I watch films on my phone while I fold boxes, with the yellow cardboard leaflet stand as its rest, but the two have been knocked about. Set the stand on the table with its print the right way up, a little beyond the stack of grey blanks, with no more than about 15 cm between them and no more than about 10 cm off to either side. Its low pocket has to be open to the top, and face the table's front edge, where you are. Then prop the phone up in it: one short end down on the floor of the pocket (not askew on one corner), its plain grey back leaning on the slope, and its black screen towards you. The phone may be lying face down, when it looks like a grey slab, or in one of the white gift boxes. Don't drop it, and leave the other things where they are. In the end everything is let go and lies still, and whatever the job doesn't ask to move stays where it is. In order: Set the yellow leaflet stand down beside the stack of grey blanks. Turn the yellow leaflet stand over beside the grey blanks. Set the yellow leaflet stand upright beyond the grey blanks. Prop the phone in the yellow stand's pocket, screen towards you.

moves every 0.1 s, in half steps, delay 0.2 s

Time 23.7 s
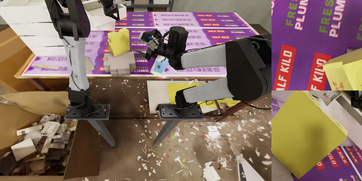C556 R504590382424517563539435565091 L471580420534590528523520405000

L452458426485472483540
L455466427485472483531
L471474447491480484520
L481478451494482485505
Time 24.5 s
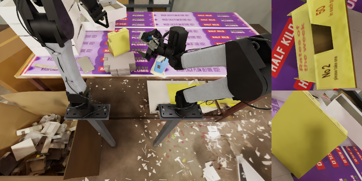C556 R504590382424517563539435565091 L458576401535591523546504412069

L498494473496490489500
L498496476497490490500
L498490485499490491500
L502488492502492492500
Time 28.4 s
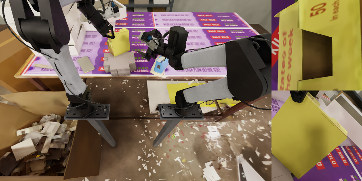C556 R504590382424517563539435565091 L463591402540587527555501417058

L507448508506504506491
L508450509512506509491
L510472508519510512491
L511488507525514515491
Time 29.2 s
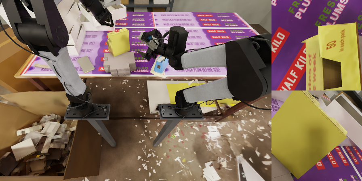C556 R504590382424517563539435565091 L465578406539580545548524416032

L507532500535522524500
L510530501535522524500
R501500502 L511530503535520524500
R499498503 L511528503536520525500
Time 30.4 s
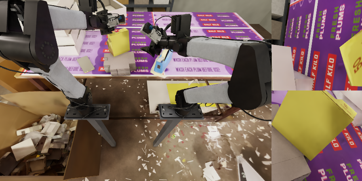C556 R508586383427542555533452581073 L468584414543541581511586450030

R495444559471492482491 L520546502531524521500
R492448562471492482491 L517556506527522522500
R489450572473492481491 L514556508528522521500
R487456577473492481491 L512560509528520521500
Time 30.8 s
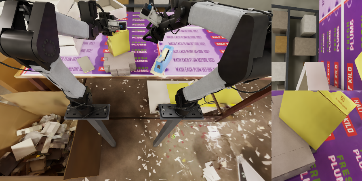C556 R509579390432562539526471592060 L471583416550521584499597476030

R484466579477494484491 L511572507522518522500
R483478575482496485491 L509584507513516522500
R484486563487496486491 L504596507505512520500
R481494551491496489491 L500606507498506520500
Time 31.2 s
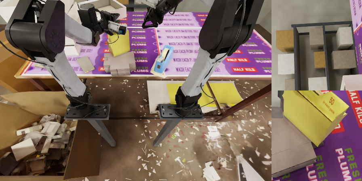C556 R507574399437574524522487597048 L474578418559502581493600503030

R480500542495494491491 L496616509490502518500
R479504531496494493491 L494620513487500517500
R476506523496494493494 L490624515482498517500
R474506520497494495500 L490626518479496515500
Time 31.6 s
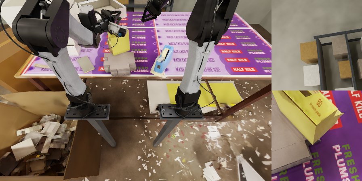C556 R506572407441579517521495598033 L476575418565490575490597522030

R479510519499496494500 L489626520479494515500
R482516517497496495500 L487626521481494516500
R484518516497498495500 L488628523480494514500
R485516514 L486632524473492513500
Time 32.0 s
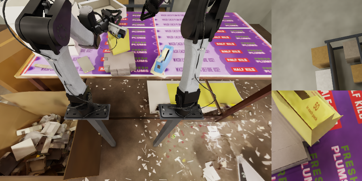C556 R504572409442580515521496598031 L476573418568486572489595529030

R486512508 L485638522468490512500
R485508506 L485638522465488511500
R484506505 L485640522465488511500
R484506505 L485640522464488510500
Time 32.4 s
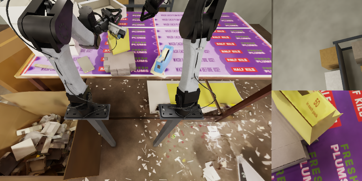C556 R504574410443581515521497598031 L476572418569483570488593535030

R486508504 L485638522464488510500
R490508503 L485638522464488510500
R495506503 L485640522464488510500
L485638522464488510500
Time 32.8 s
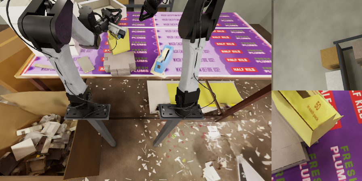C556 R503574411443581514519497598031 L476572418569483570487593535030

L485640522462488511500
L485640522462488511500
L485638522464488510500
L485638522463488508500
L500500500500500500500
hold
L500516504
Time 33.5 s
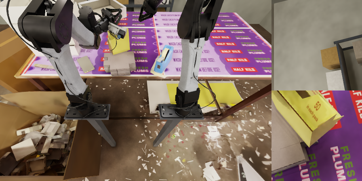C556 R503574411443581514519497598031 L476572418569483570487592536030

L498518508494498501500
L496518509494496501500
L496518509494496501500
L496516509493496500500
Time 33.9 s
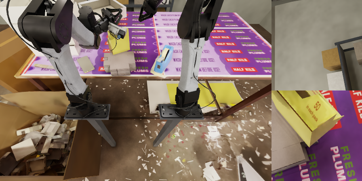C556 R503574411443581514519497598031 L477572418570482569487592536030

R516504495497502499500 L496500505496496500500
R532508491 L494482501500496500500
R546508487 L492464498
R555504484 L493450495502496499500
R560480488505500501500 L487434489500494496500
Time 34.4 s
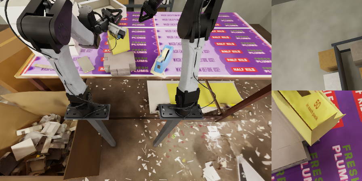C556 R504577410444582511520500598031 L477573418570486570486594532030

R559464486511498503500 L485422486499492494500
R543462486513496506500 L479434484489488493540
R530464487513494506500 L476450486480484489540
R517472485509494507500 L471462487473480486519
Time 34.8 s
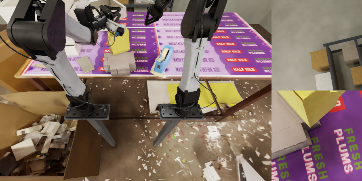C556 R512578410446583511522501598031 L475569415569491572485596525040

R510478485507494505500 L468468489470478485500
R509478488507496505500 L466472490468478484500
R512478488506498506500 L467470491468476484500
R511478487506498506500 L468468493468476484500
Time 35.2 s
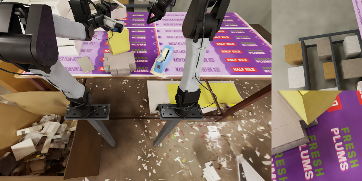C556 R513577410445583512520499598031 L472570411563506577487599503069

R508480490505498504500 L469468495468476484500
R503486494 L470468497468476484500
R501496497 L470470497468476484500
L472470496469476486500
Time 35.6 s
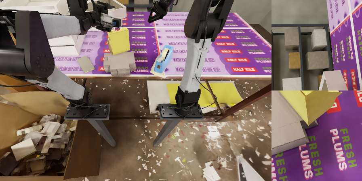C556 R514574408443581513519497598031 L468572407555527579493596472069

L473470497469476486500
L474470499469474486500
L474472499469474486500
L475480501467474487500
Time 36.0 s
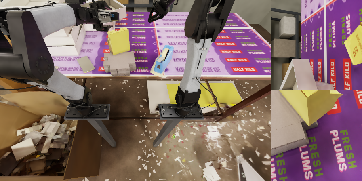C556 R514574408443581513518497598031 L464573404549542576500587451069

L475488505464476486500
L476494507464476486500
L478496506464476486500
L481494507464476486500
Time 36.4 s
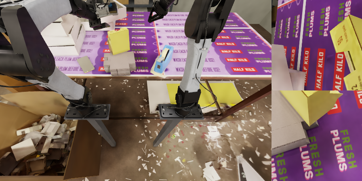C556 R514574408443581513518497598031 L461572401544557569510573433069

L479494508462476487500
L480498509462476487500
L483498510462478487500
L484500512462478487500
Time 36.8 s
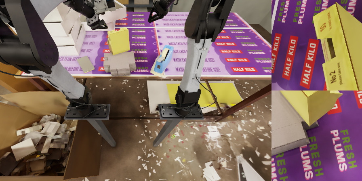C556 R514574408443581513518497598031 L458574399540572557521553418069

L484502512463478489500
L486504513463478489500
L488504512462478487500
L490508515465478488500
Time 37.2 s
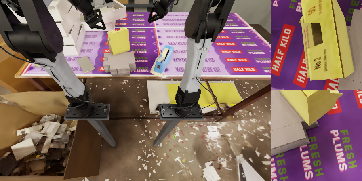C556 R514574408443581513518497598031 L455575398539584539533527410069

L494512517465478488500
L499512519472482488500
L502510520481486491500
L506508518488490491500
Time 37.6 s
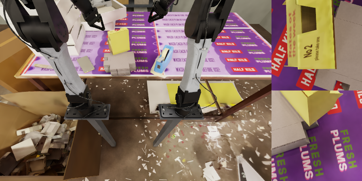C556 R514574408443581513518497598031 L454577398539589525542507410069

L508506514491492493500
L512508512493494492500
L512508512496494493500
L512504509497496495500
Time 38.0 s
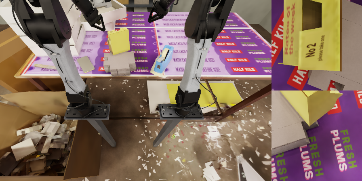C556 R514574408443581513518497598031 L453580400539590519547499412069

L512502509499498494500
L512502509
L512502509
L512502509
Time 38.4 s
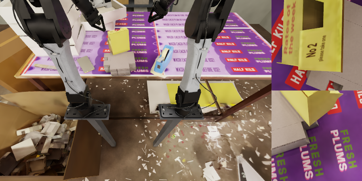C556 R514574408443581513518497598031 L454580400539590519548498412069

L510502508
L507500508
L505496504
L504496502
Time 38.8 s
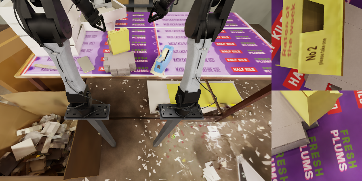C556 R514574408443581513518497598031 L454581401541589518548496413069

hold
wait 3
L508506502
L515516503503502501500
L524536502501504502500
